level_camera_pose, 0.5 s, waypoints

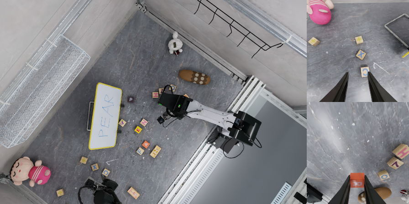R 116 1149 57, -1 100 1, -60 -2 80, 29. L -253 1129 -290, -52 76 40, 61 0 80, 45. Camera 1210, 0 100 8, 100 0 0
R529787264499600501440498580029 L437782177448576540561500580045

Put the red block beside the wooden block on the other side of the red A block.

R502788233501600501423501564025 L437782177448576540560500580044
